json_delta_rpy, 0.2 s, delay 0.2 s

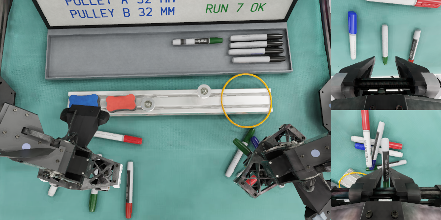R -122 -194 78, 1 -2 -100, -73 69 -2, 12. L -161 170 64, -19 3 -98, -9 -100 -2, 45. Camera -130 1 681, 20 0 -98, 0 -100 -1

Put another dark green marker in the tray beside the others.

{"right": {"position": {"x": 0.4, "y": 0.1, "z": 0.0}, "rotation": {"roll": -0.1, "pitch": 0.4, "yaw": -23.2}, "grip": 0.00}, "left": {"position": {"x": -2.8, "y": 1.3, "z": -26.3}, "rotation": {"roll": 0.5, "pitch": -1.2, "yaw": -0.3}, "grip": 0.43}}
